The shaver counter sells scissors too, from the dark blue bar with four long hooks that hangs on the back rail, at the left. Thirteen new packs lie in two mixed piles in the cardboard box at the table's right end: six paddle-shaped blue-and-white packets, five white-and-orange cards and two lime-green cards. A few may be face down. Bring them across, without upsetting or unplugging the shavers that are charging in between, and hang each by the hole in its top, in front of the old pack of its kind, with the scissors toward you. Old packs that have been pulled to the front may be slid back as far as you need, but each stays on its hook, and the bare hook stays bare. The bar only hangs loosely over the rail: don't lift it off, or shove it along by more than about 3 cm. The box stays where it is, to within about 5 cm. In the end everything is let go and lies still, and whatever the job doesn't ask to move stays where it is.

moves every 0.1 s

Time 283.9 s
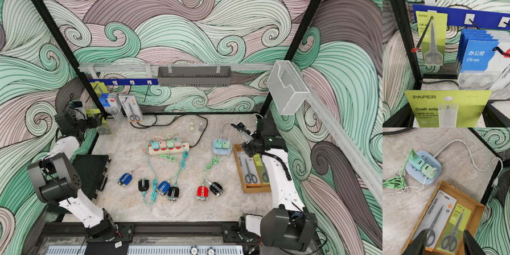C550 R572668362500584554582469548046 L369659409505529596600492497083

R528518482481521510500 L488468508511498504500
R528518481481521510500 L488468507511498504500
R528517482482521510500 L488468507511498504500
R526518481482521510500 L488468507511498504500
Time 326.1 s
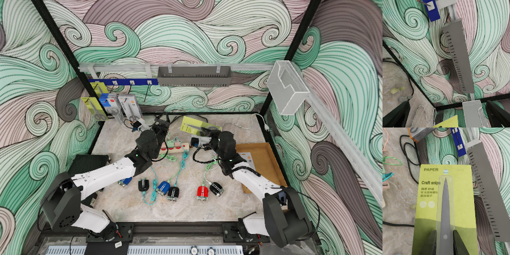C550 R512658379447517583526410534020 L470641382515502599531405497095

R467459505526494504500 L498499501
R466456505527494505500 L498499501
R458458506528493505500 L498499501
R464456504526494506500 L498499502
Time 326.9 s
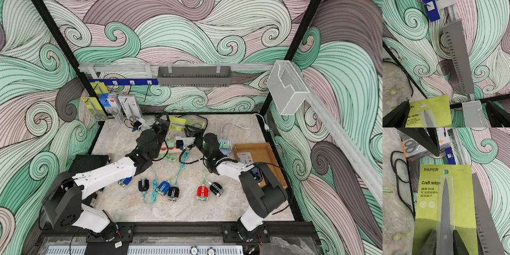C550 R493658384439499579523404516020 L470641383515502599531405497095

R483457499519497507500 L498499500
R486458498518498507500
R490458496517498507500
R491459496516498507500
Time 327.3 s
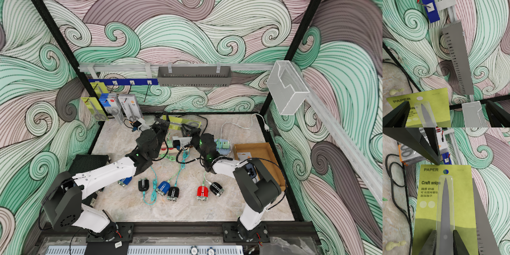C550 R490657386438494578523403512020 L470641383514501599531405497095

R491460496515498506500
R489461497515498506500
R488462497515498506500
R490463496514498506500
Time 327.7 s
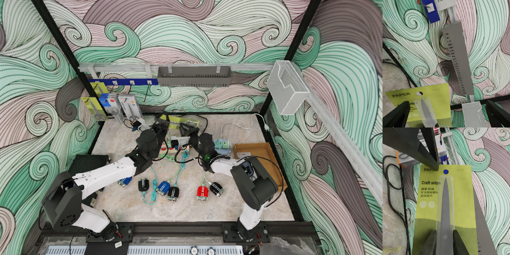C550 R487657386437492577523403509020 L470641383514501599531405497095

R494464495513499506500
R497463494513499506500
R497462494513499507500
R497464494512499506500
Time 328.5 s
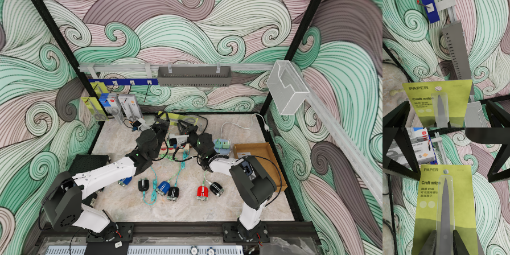C550 R486650386437483576527404501020 L470641383514501599531405497095

R501490497503500502500
R500494498
R500496499
R500498499
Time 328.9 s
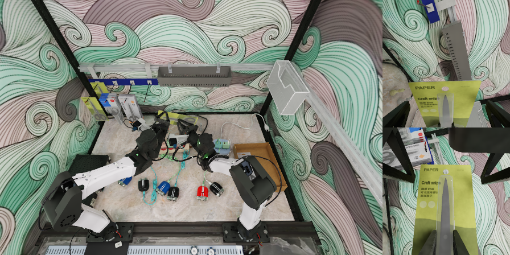C550 R486648385437480575529404498020 L470641383514501599531405497095

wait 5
L501501501
L501502502
L502503503499500499500
L503504504
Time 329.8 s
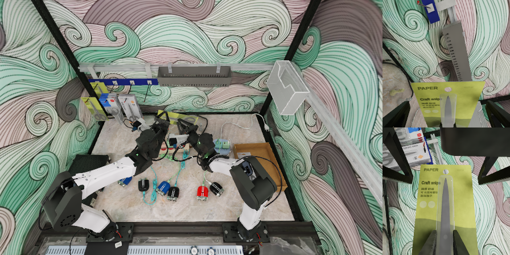C550 R486647385437479575529404498020 L470641383514501599531405497095

L503504505
L504504507499499499500
L504503509
L504501509
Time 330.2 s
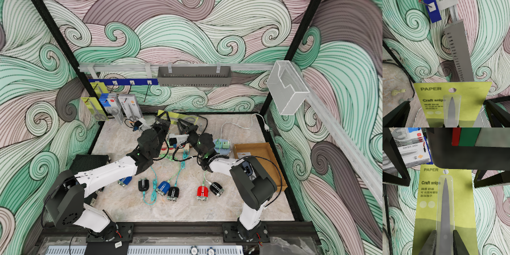C550 R486647385437479575529404498020 L470643384513502599532405498095

L503499509
L502498508
L503498506
L503499505
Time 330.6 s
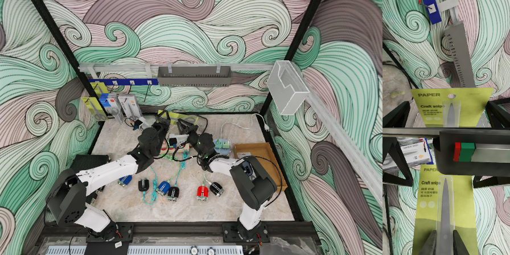C550 R486647385437479575529404498020 L470642386512502599532405498095

L504500504
L504500503
L504500503
L503500503
L503500502
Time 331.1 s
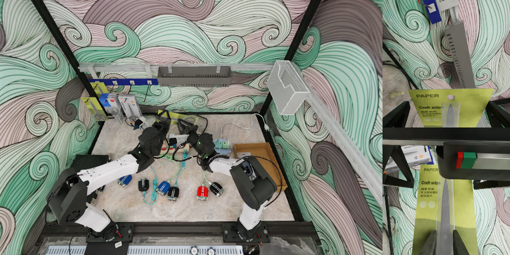C550 R486647385437480575529404498020 L470642386512502599532405498095

L502500501
hold
hold
hold
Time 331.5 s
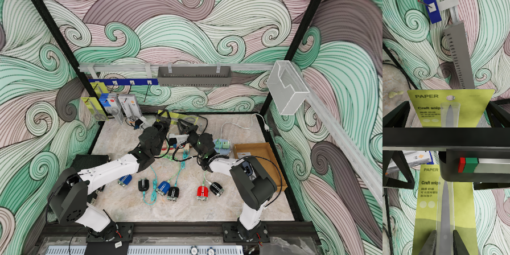C550 R486647385437480575529404498020 L470642387512502599530405498095

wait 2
L500500500500499500495
L500500500500499500495
L500500500500500500490
L501500500500500500490
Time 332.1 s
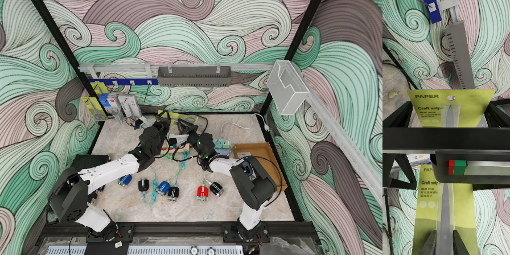C550 R486647385437480575529404498020 L471642387512502599530405498086

L501500500500500500490
L501501499499500501490
L500501500500500501495
L500501500500500501495
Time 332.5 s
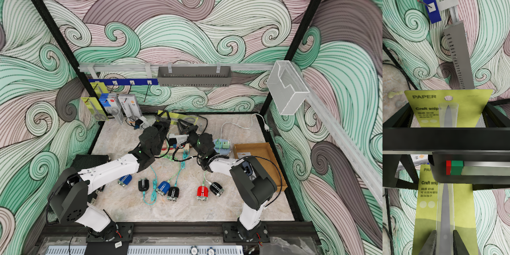C550 R486648385437480575529404499020 L471642387512502599530405498083

L500501500499500500495
L500501500499500501505
hold
hold
hold
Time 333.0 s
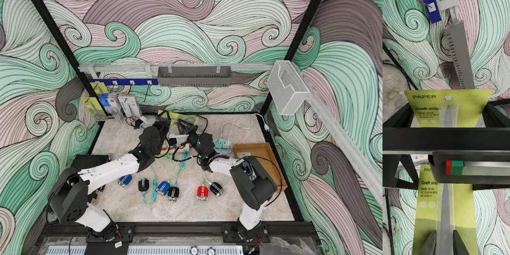C550 R486648385437480575529404499020 L471642387512502599530405498083

hold
R501500500500500499527
R501500499500500499527
R508501494500500500516 L497498504
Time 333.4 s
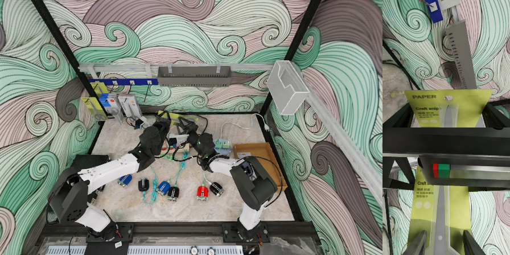C550 R486647385437479575529404498046 L471643387512504599532405500083

R515505489 L495495508
R527511482495501499500 L486491513502500503500
R534514480491501499500 L476490517502500507500
R530512485491501499500 L479491514501501507500
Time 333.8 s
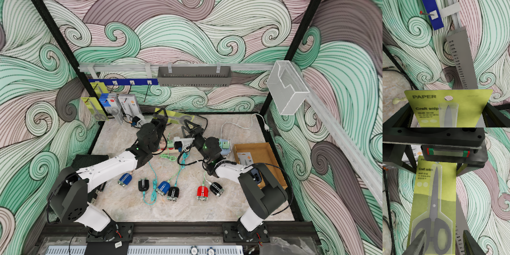C550 R494645379439479577530405497046 L465642391509504600535406501083

R528516490486502499500 L475490510501503511500
R527525493480502498500 L471487506501504515500
R526531494478502497500 L469484504502504515500
R528531495475504497500 L464481501503503517500
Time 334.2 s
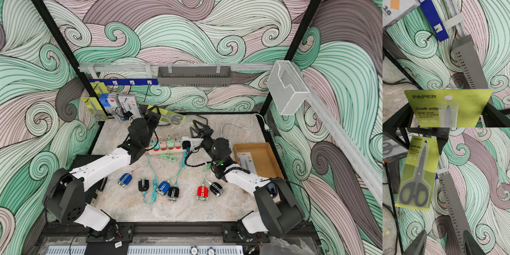C550 R504643376443485581531405504046 L454642396508508599547412503083

R527534495473504498500 L465482499503504518500
R526538496472504497500 L467485498502505518500
R528539496472505498500 L464488499501504519500
R528540496471506498500 L464490498501505521500
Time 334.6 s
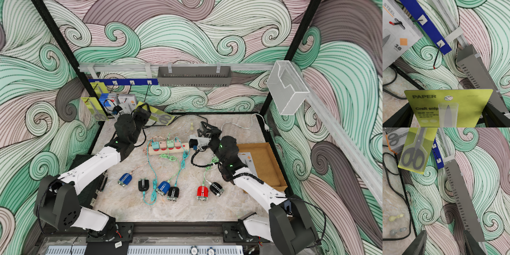C550 R512644374447497585531406516046 L443639397507509599560420503083

R527537495472506499500 L466490498501505520500
R527532495473507500500 L465488498501505520500
R528526494474508501500 L465486498501505520500
R528524494475508502500 L466484499501505520500
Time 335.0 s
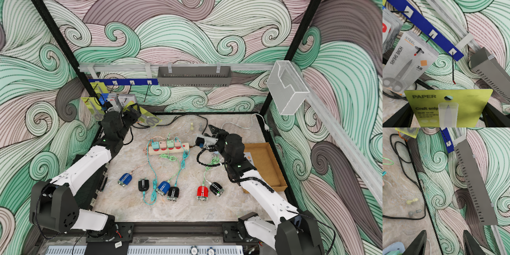C550 R522649372455516588533412533046 L427640399505514599576435506083

R528525493476509502500 L464480499502505520500
R528526492476510502500 L465478499503506520500
R528526492476510502500 L464479499503506520500
R529523492476511503500 L464480499503506520500
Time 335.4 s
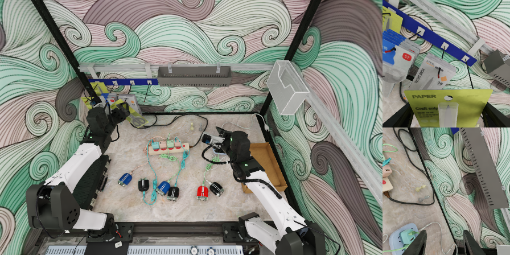C550 R531651370463530588538419544046 L413637400502517599586450506083

R530521492477511503500 L465481499503506520500
R529521490477511504500 L465484501502506520500
R529522489477512504500 L465493502501507521500
R529522488477512504500 L465501503500508521500
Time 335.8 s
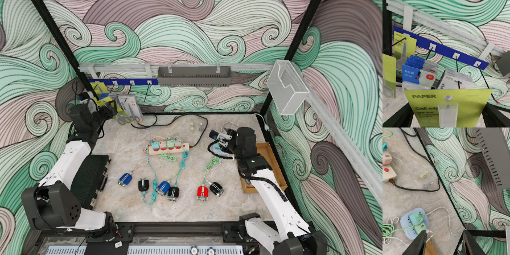C550 R539652369471541586545426550046 L400633400501516599593464505083

R527521488478512504500 L467509503500508520500
R527522488478512505500 L470514502500508519500
R526523489478512505500 L472516501501509518500
R526525489478513505500 L472517501503508518500
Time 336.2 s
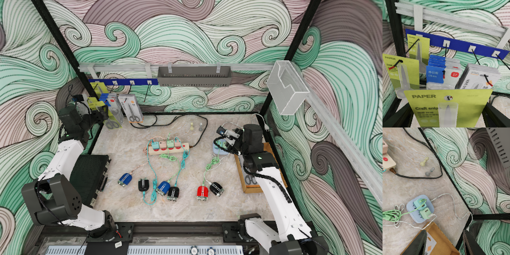C550 R548653367480553582555436554046 L385640401501521598598482503083

R517524491482510504500 L482511501504507514500
R518525490481510505500 L482514502504506512500
R520525490481511505500 L480516503504505510500
R524524491481513506500 L474519503504503509500
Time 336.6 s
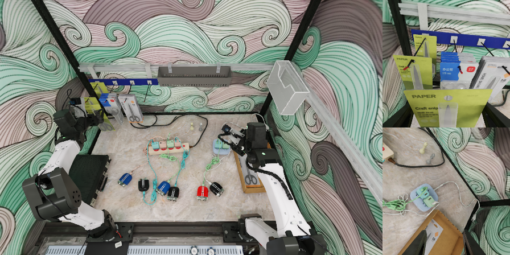C550 R555655365487562577562444555046 L377646402502522598600492500083

R526527489479515507500 L471520507503501508500
R529531487476517508500 L473516512504501506500
R532534486474519509500 L479507517505502505500
R532536484474520509500 L482496520506502505500
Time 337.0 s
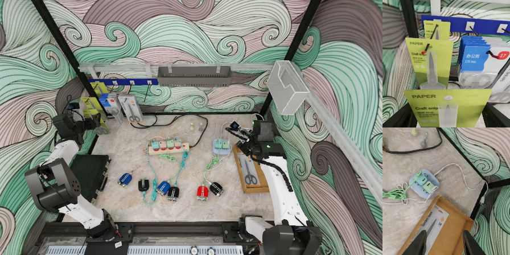C550 R564660364496574568574457552046 L368656405499525597600495502083

R531537481474520510500 L488484517507502505500
R531535480474521510500 L492480512508502505500
R531534481475521511500 L496483506507502504500
R530533481475521511500 L497488503506502503500
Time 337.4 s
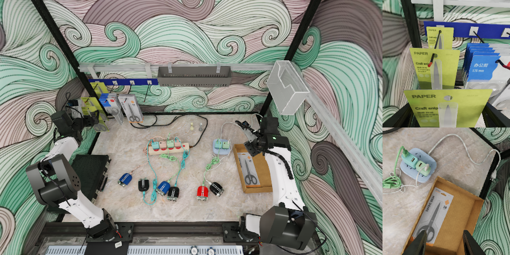C550 R575667361502585553587472541046 L366654409499523597600497502083

R529533480475521511500 L498491502505501502500
R528532479475521512500 L499490502505501502500
R525530479476521511500 L499490502505501502500
R521528479478519511500 L499490502504501502500
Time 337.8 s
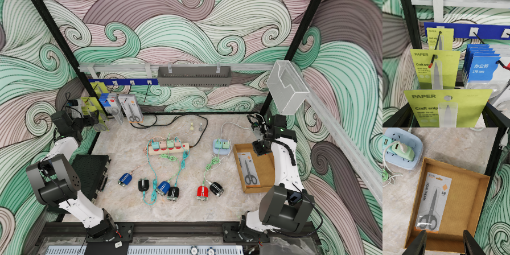C550 R586673359505593536595485526046 L366653409499521598600497501083

R515525480481516510500 L499492501504501502500
R508519482485511508500 L499494501503501501500
R505517484486509507500 L499497500
R504515485487508507500
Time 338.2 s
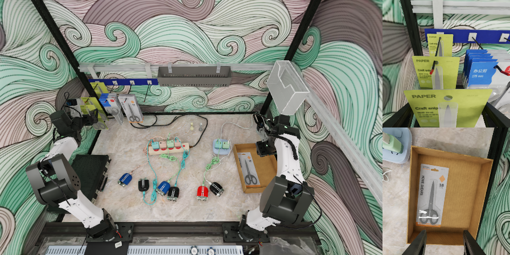C550 R590676357504596528598491517046 L365651409500518598600499501083

R506516486487508507500
R506517486487508507500 L501502500
R504516486487507507500 L501502500
R501514487489506506500 L501502500
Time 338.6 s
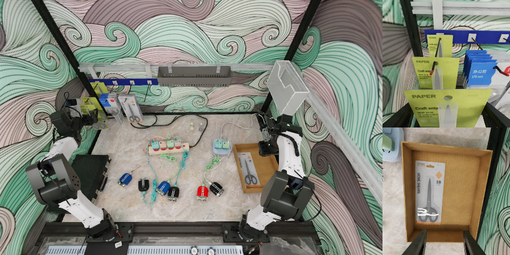C550 R593678357503597523599494511046 L365651409500518598600499500083

R501514486489506506500 L500503500
R502514486489506507500 L500502500
R502514487489506506500 L500502500
R499513488490504506500
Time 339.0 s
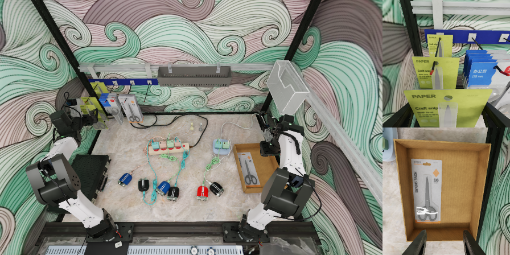C550 R595679356503598521600496508046 L365651409500518598600499500083

R496512488491503505500
R496510488492502505500
R496510489492502505500
R496510489492502505500
R496509490493502505500
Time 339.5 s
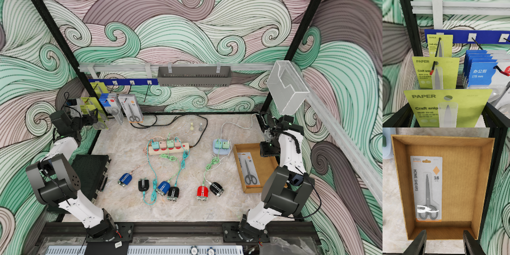C550 R595680355501599517600498506046 L365651409500518598600499500083

R496506492495501504500
R497502496498501502500
R498501499
R498500501
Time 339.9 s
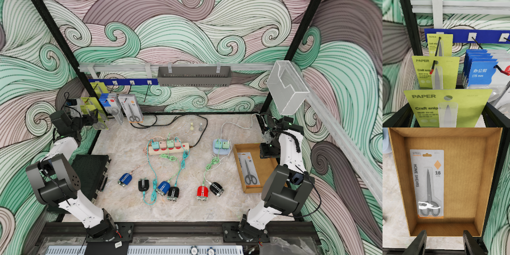C550 R594681353500599513600500505046 L365651409500518598600499500083

hold
hold
R497504501503499500495 L498500502
R495508501505500500495 L497500505
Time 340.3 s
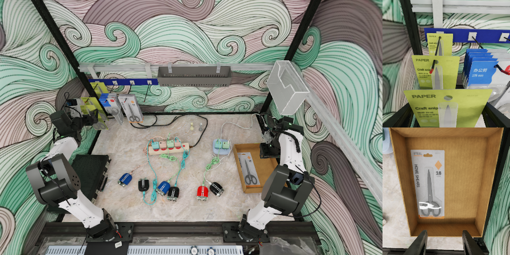C550 R594682353499599513600501505043 L365652409500518598600499500083

R490519500512500500500 L493499509
R486523502519501499500 L490497513501499501500
R484526506526501498500 L489495513
R486525513531501497500 L489496511
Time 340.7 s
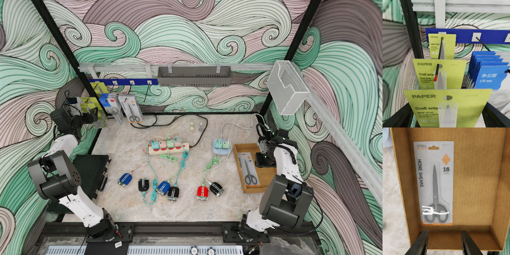C550 R589693347497597523600502503041 L363652414500518598600499500083

R487526520534501497500 L491496508502499501500
R487525524536500497500 L492497506
R490521526532499497500 L493497505
R494515527528499496500 L493494505
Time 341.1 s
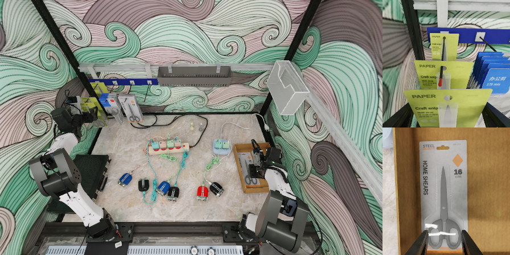C550 R583706346497591542600503502041 L362653416500519598600498500083

R498508528524499496500 L494493504
R500500524520498496500 L495493503
R501499520515499496500 L496494502
R502500516512499497500 L496495501
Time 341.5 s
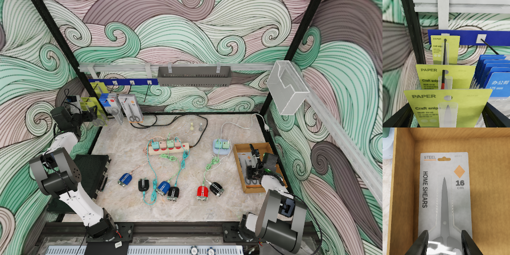C550 R582711350498583556600501502041 L361652417500518598600499501083

R501504512508499498500 L496496501
R500507508506499498500 L496496501
R500507507505499498500 L496496501
R499507506505499498500 L496496501
